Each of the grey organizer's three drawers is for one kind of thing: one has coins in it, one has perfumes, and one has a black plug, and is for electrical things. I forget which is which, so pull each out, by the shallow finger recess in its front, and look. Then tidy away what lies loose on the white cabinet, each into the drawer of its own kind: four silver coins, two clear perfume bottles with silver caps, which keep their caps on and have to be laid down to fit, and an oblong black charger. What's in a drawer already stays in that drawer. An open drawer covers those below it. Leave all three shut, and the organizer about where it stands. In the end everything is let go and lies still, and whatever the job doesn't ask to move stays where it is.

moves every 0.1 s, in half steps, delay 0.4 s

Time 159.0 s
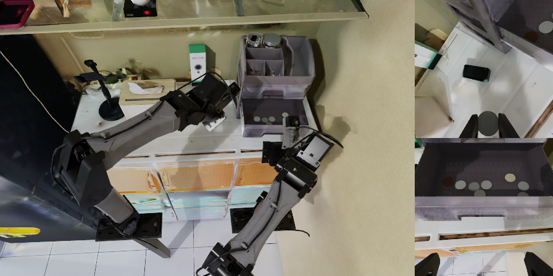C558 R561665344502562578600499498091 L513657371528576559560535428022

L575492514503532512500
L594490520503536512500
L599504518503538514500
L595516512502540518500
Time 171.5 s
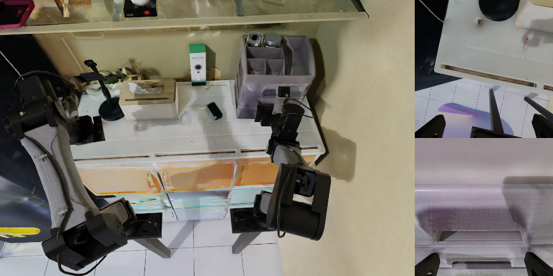C558 R562668389501528596600500498091 L417647340487591540596502526091

L508502477
L506500481
L503500488
L501502492
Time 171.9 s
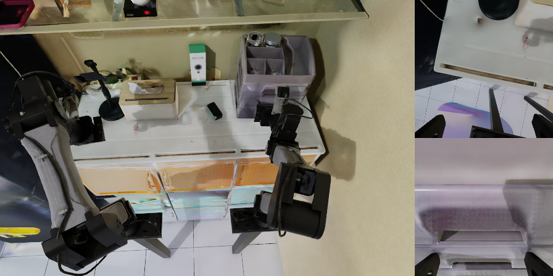C558 R562668389502527596600500498091 L417647339488591539596501526091

L501500494
L499500494
L499500494
L499500494
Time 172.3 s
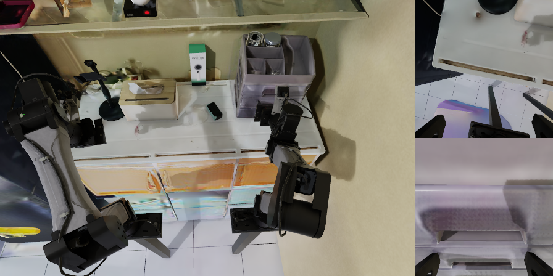C558 R562668389502526596600500498091 L418647337489592538596501526091

L498500496
L498500496
L498500496
L498500496
L498500496
L500500496
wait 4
R500510482494500499500
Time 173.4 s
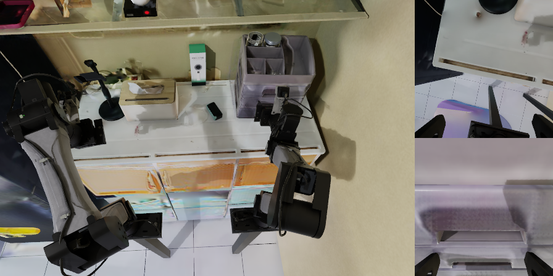C558 R562668389502526596600500498091 L418647337488592538596501527091

R500520462490500499500
R500552462484500500495
R500580466478500500495
R500586478476498500492
R502582484476498500492
R503564488482498496492
R503556490486498497492
